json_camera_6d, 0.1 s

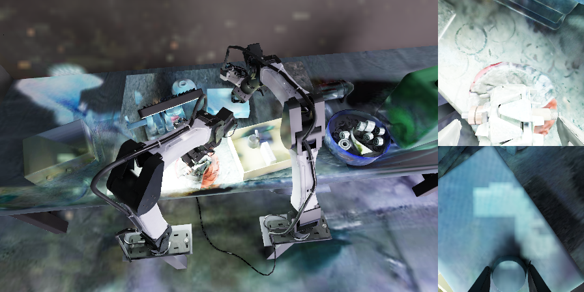R 68 -194 964, -38 21 90, 54 -74 40, 34. L -90 18 863, -37 21 91, 64 -65 41, 91. Camera 854, -2 -54 -84
{"right": {"position": [0.068, -0.194, 0.964], "rotation": [-0.753, -0.636, -0.170, 0.536, -0.742, 0.403], "gripper": 0.034}, "left": {"position": [-0.090, 0.018, 0.863], "rotation": [-0.670, -0.735, -0.105, 0.643, -0.645, 0.412], "gripper": 0.091}}

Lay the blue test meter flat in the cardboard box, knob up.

{"right": {"position": [0.097, -0.194, 0.931], "rotation": [-0.653, -0.756, -0.054, 0.695, -0.625, 0.355], "gripper": 0.000}, "left": {"position": [-0.090, 0.018, 0.863], "rotation": [-0.670, -0.735, -0.104, 0.643, -0.645, 0.412], "gripper": 0.092}}
